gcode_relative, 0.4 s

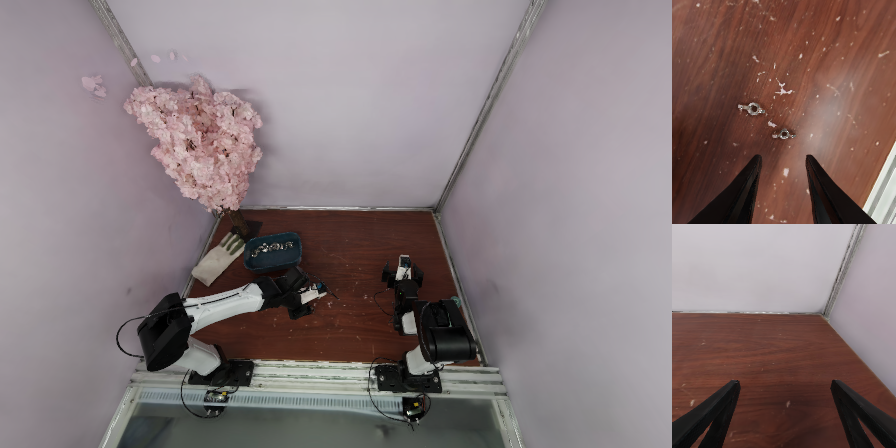R 363 -318 111, 97 -13 -22, -12 -99 7, 93. L 211 41 73, 16 -36 -92, -92 -38 -1, 47. Camera -101 -86 930, 63 3 -77, 3 -100 -1

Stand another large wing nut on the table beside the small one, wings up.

T2 G91 G1 X39.2 Y16.8 Z20.7 A-0.7 B0.6 C13.4 S48.4
